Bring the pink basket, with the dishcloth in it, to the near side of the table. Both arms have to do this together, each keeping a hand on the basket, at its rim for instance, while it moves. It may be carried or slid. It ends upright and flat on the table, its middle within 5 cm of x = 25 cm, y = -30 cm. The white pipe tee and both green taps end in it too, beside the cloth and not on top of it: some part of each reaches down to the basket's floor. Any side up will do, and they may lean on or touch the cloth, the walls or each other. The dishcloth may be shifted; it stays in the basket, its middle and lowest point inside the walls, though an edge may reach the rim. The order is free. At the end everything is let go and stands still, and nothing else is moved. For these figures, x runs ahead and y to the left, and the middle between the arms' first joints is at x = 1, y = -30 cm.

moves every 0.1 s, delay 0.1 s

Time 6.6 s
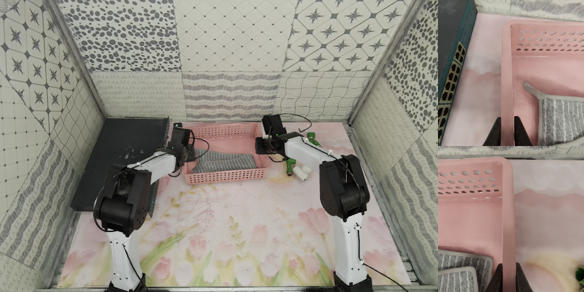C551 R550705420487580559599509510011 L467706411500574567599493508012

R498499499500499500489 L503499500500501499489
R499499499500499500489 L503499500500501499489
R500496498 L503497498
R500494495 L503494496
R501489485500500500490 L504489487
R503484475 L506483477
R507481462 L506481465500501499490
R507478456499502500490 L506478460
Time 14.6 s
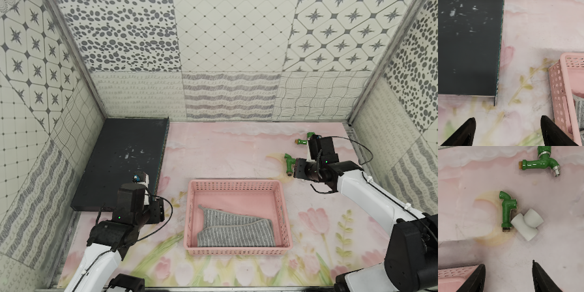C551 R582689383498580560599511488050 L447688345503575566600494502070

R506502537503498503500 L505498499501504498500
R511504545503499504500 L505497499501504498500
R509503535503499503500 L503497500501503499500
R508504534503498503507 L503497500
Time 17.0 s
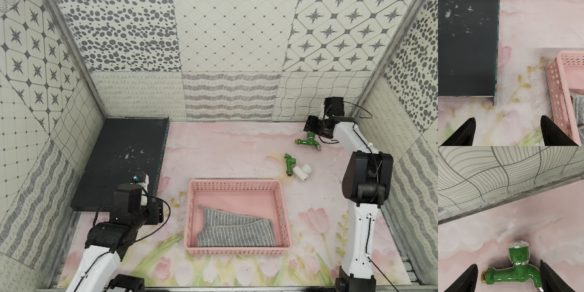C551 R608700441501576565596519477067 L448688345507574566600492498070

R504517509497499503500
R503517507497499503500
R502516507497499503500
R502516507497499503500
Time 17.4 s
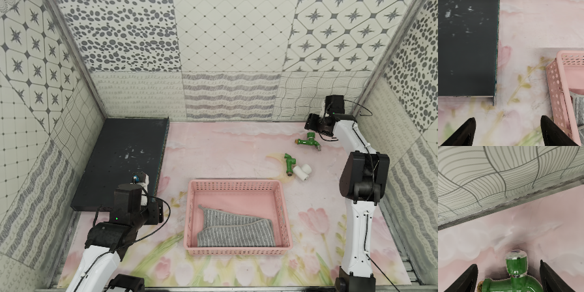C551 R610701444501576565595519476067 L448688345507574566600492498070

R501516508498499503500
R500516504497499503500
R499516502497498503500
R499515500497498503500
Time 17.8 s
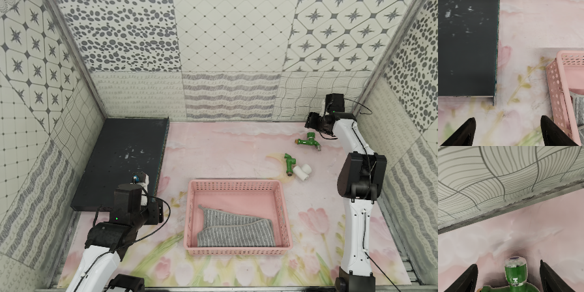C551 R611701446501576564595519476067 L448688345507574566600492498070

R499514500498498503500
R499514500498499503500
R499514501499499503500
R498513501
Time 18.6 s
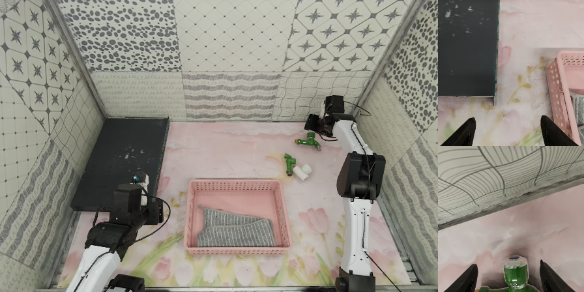C551 R611704446498577563595521477067 L448688345507574566600492498070

hold
R500503499
R500502499
hold
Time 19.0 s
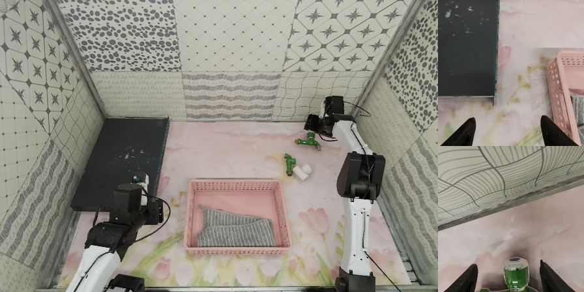C551 R611705446498577563595521477067 L448688345507574567600492498070

hold
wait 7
R499507498500499500500
R498515497500498500500
R498520496
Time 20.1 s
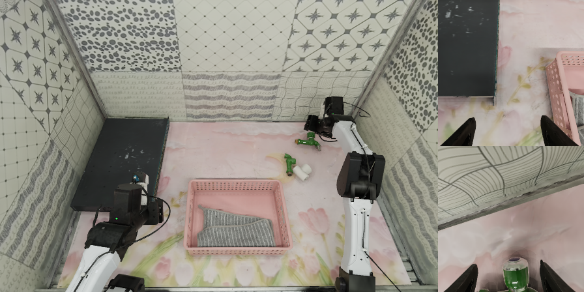C551 R611707446498578563595521477067 L448688345507574567600492498070

R499514498
R499504503504498499500
R499499505504498499500
R499498505504498499500
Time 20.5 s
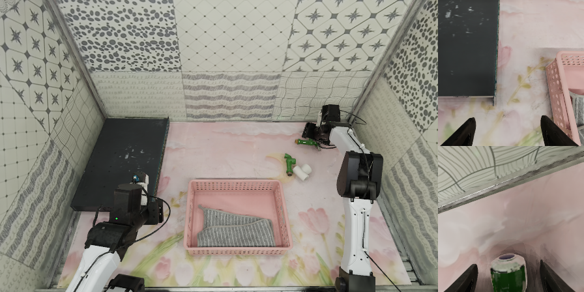C551 R610716444498580561595521476067 L448688345507574567600492498070

R499499504503498499500
R499503502502498499500
R499506500
R498506500
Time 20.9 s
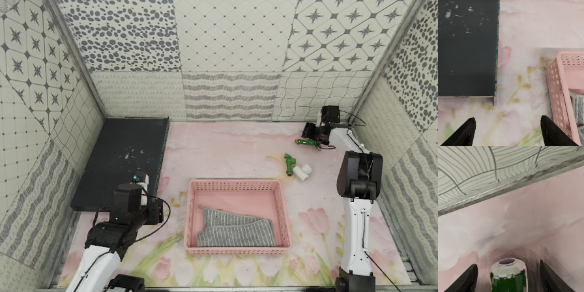C551 R610716445498578563595521477067 L448688345507574567600492498070

R498504500
R499501500
R498501500
R498502499
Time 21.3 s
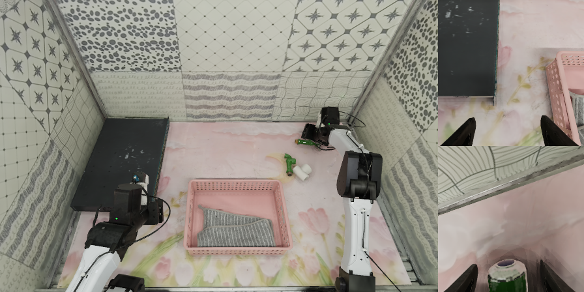C551 R610717445498577563595521477067 L448688345507574567600492498070

R498502499
R498501499
R498501498
R499502498
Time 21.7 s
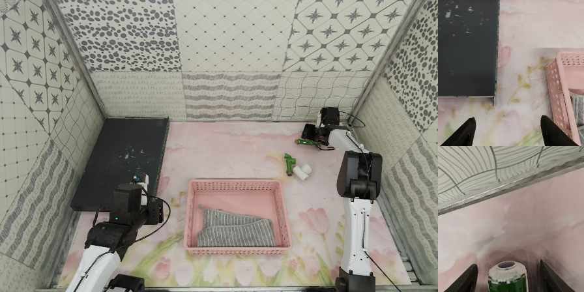C551 R610717445498577564595521478067 L448688345507574567600492498070

R499501498
R499501498
R499501498
R499501498
R499501498
R499501498
R499501498
R499501498
R499501498
R499501498
R499501498
R499501498
R499501498
R499501498
R499501498
hold
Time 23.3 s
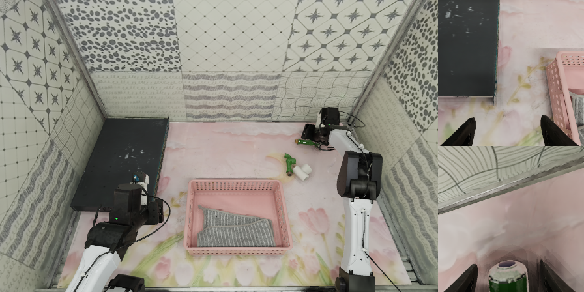C551 R610717445497577564596521479067 L448688345507574567600492498070

hold
R500501499499500500460
R500501499499500500460
R501500501500500500460
R501498502501500500464
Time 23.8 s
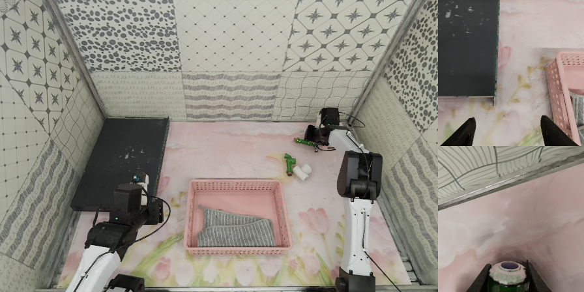C551 R610718444497578562596521479037 L448688345507574567600492498070

R501498502501500500464
R501498502501500500464
R500491502
R500485502
R496468500
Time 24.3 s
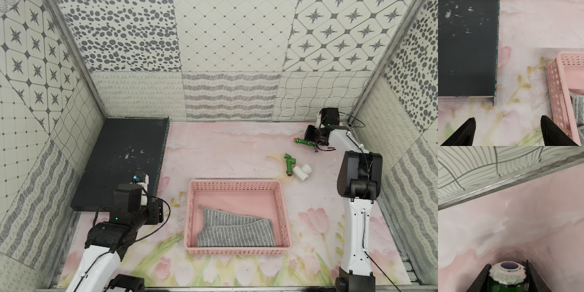C551 R610718444497578562595521479037 L448688345507574567600492498070

R494451499
R491435499504501499490
R490419501507501499490
R491422508510501498490
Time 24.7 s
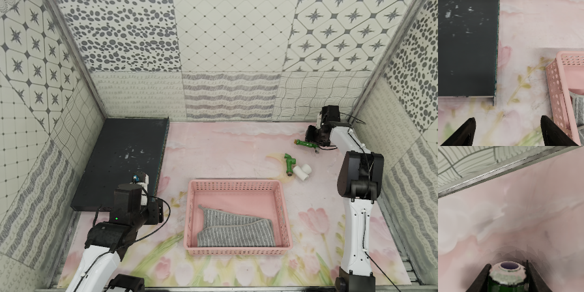C551 R609716440495583555595520477037 L448688345507574567600492498070

R493429511512501498490
R496442509510502498490
R499458507508502498490
R501463509508502498490
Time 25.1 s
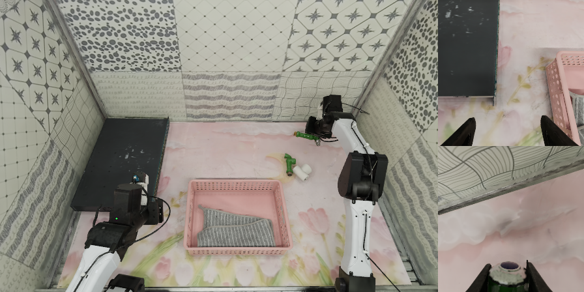C551 R605703439494583556595521478037 L448688345507574567600492498070

R502465511510502498490
R502465513511502498490
R502464514511502498490
R502465514511502497490
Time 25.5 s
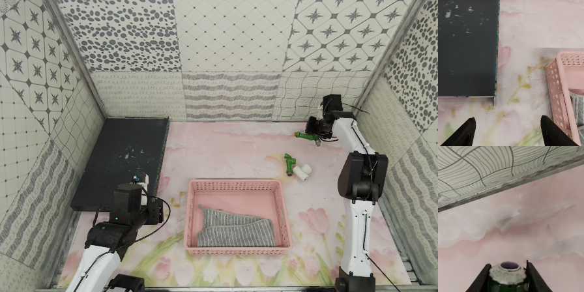C551 R605703438494583555595521478037 L448688345507574567600492498070

R502466514511501498490
R502470512510501498490
R502479509507501499490
R502492505503501499490
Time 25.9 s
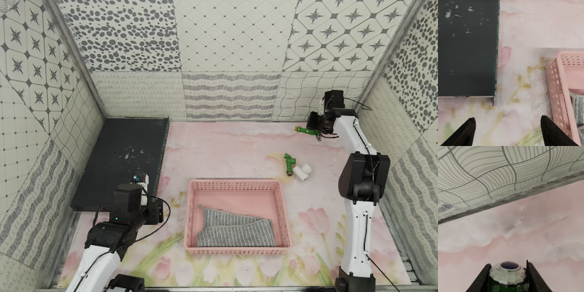C551 R605695441496579562595521479037 L448688345507574567600492498070

R500503502
R500509499
R499510498
R499510498
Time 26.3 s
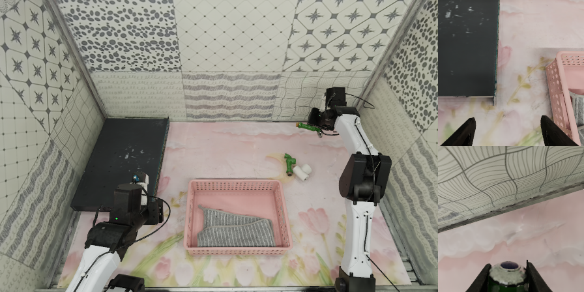C551 R606692442497576564595521479037 L448688345507574567600492498070

R500510498
R500510498
R500509498
R500509498
R500509498
R500508499
R500508499
R500507499
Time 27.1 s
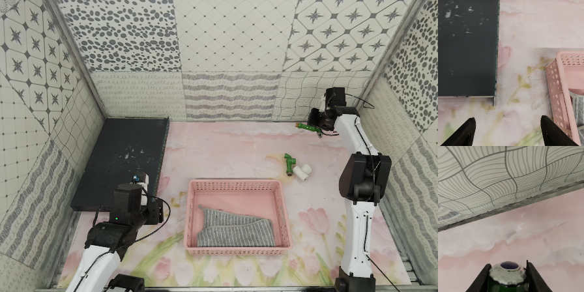C551 R606692442497577564595521479037 L448688345507574567600492498070

R500505500
R500502500
hold
hold
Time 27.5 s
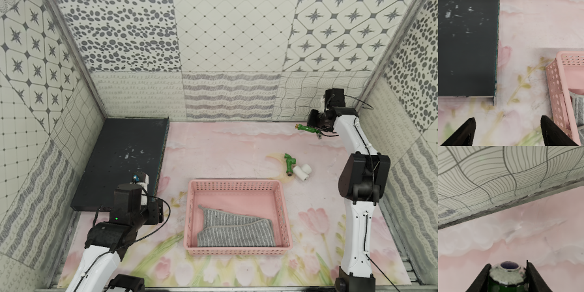C551 R606694442497578563595521478037 L448688345507574567600492498070

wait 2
R495498496
R491498491501499500490
R481497481501498500490
R473485474502498500490
R476466482507498500490
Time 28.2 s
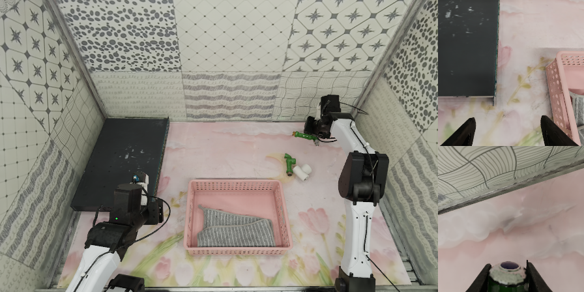C551 R602703436496583556596520478037 L448688345507574567600492498070

R475453487511498500490
R476455485512499500490
R474466476509500500490
R481474481507500500490
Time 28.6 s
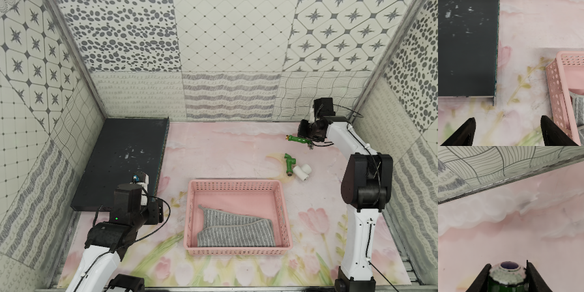C551 R592697428494581558596520482037 L448688345507574567600492498070

R479475482507500500490
R478475481507500500490
R475475473506500500490
R480473480507500500490
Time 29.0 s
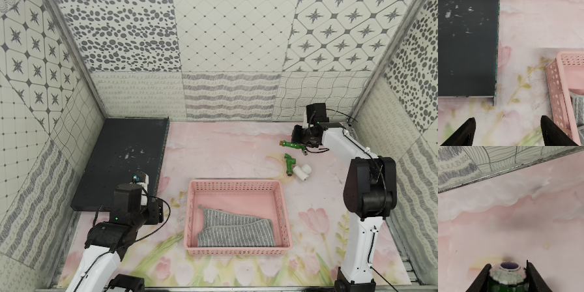C551 R585697421493581558597520484037 L448688345507574567600492498070

R478473481507500500490
R479476479507500500490
R476480472506500500490
R481481478505500501490
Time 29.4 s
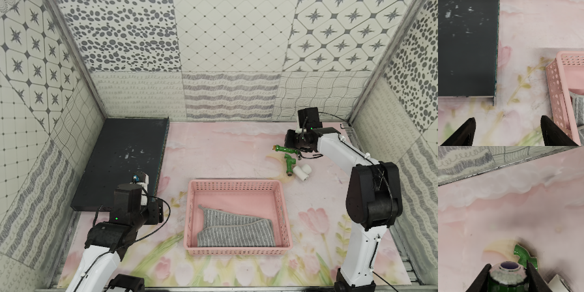C551 R575694412492581558597519487037 L448688345507574567600492498070

R479479479506500501490
R479480478506501501490
R476484471505501500490
R482484478505501501490
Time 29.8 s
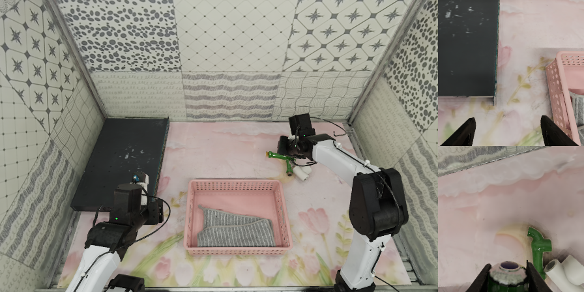C551 R568693406490580559597520489037 L448688345507574567600492498070

R481484478505500501490
R482486477505501501490
R479488471505501501490
R482487477505501501490
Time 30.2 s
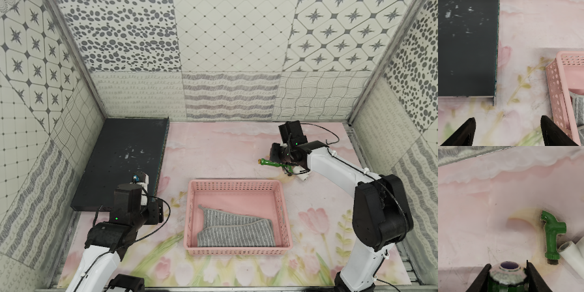C551 R560693397489580558598519492037 L448688345507574567600492498070

R481487477505501501490
R482488477506502501490
R480490471505502501490
R485490477505501501490
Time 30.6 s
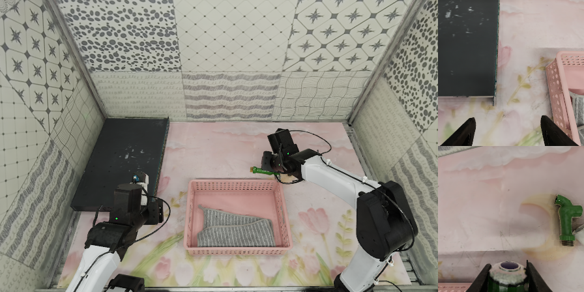C551 R550693387488580559598519495037 L448688345507574567600492498070

R484489478505501502490
R484490477505502501490
R480492471504502501490
R485491478504502501490
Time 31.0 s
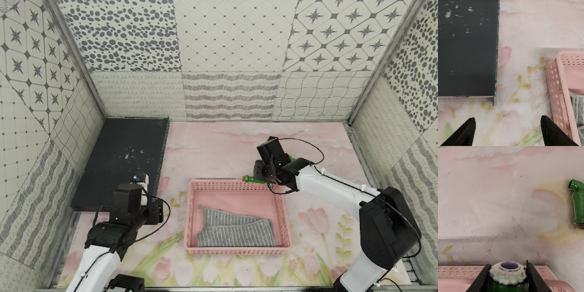C551 R541693379486579559598519498037 L448688345507574567600492498070

R487492477504502501490
R487493475504502501490
R491493478503502501490
R489494478503501501490
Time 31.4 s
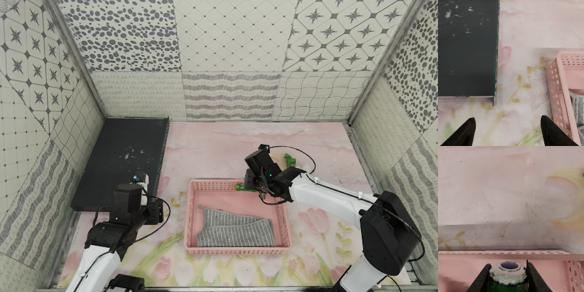C551 R533693371484579559598519501037 L448688345507574567600492498070

R492496481503501501490
R498504486503502500490
R499511490503502500490
R503521498504503501490
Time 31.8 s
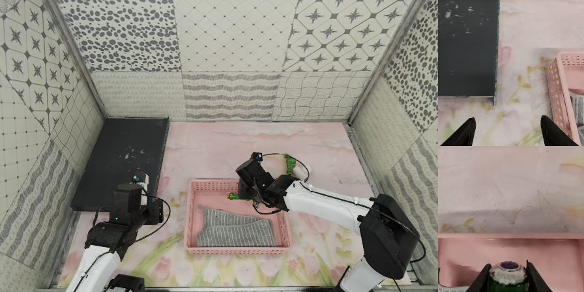C551 R530696366483579558598519503037 L448688345507574567600492498070

R504528504504503501490
R503529506503502501490
R503527508503502501490
R502520509504502502490
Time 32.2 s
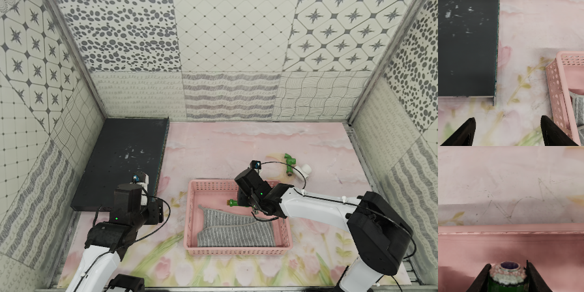C551 R530706365484580558598518502037 L448688345507574567600492498070

R501516508504501502490
R503514507504501501490
R504512506503502501490
R505510505503501501490
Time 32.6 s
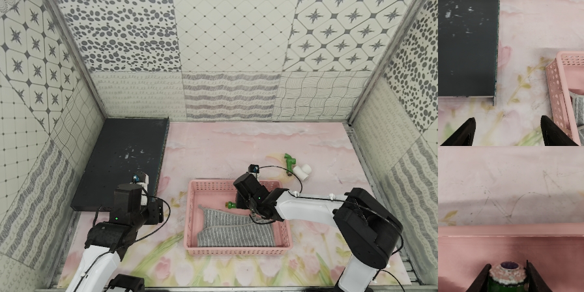C551 R529712367483578560598520502037 L448688345507574567600492498070

R505509505
R506509505
R506510504
R506510503
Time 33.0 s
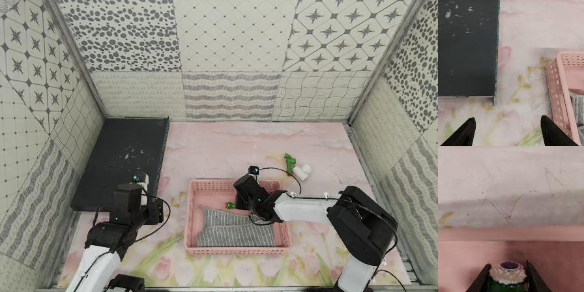C551 R529714367482578561598521502037 L448688345507574567600492498070

R506508502
R506505502
R506502502
R507502501
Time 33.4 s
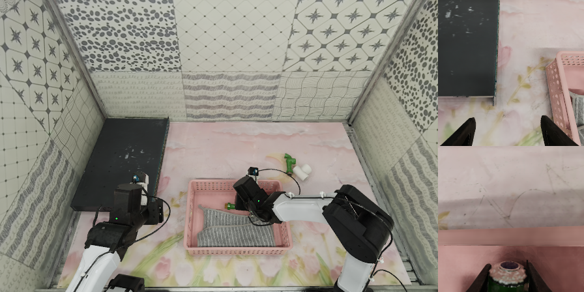C551 R528716368482577561598522502037 L448688345507574567600492498070

R507502500
R506501500
R503499501
R501497501
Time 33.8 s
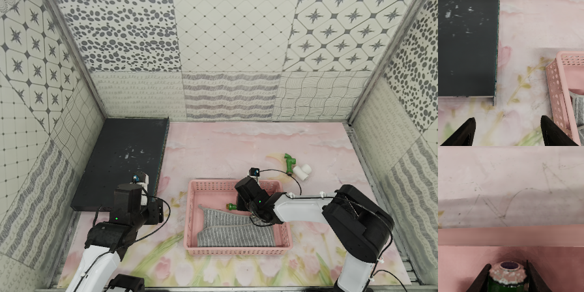C551 R530717368483577561598521502037 L448688345507574567600492498070

R501498501
R501498500
R501498500
R501498500
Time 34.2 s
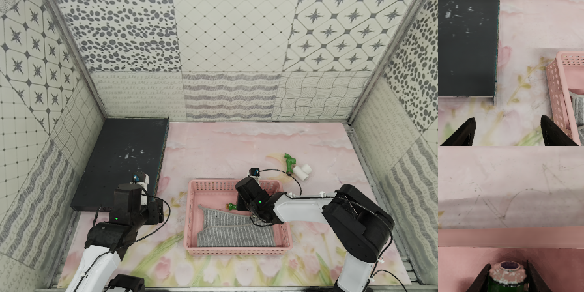C551 R530717368483577561598520502037 L448688345507574567600492498070

R501498500
R501498500
R500498500
R500497500
R500498500
R500498500
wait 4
R500500500500501500514
R500500500500501500512
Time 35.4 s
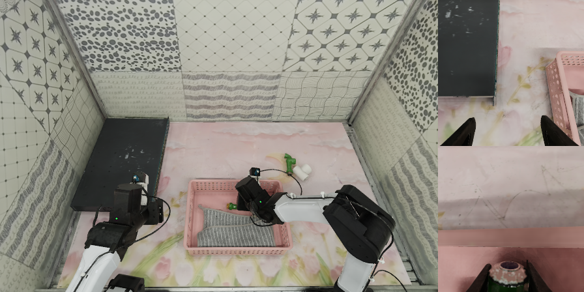C551 R530716368483577562598520502037 L448688345507574567600492498070

R500500500499500500511
hold
hold
hold
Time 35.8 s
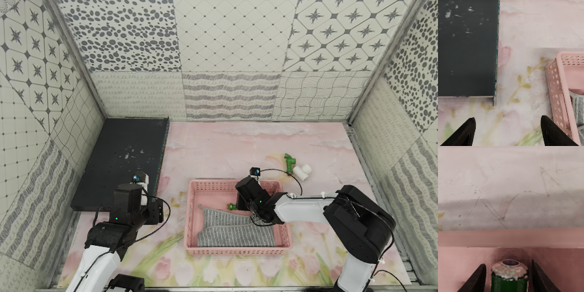C551 R531716368483577562598520502048 L448688345507574567600492498070

R499494499
R498487498
R498469497
R497454496500501501500
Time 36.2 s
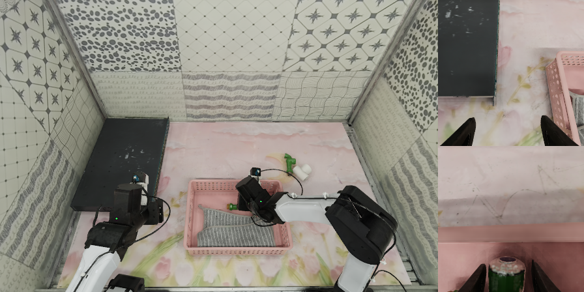C551 R531714367484578561598519502048 L448688345507574567600492498070

R503443500498504501500
R510441502495507500500
R526454508490512499500
R540469511485516498500
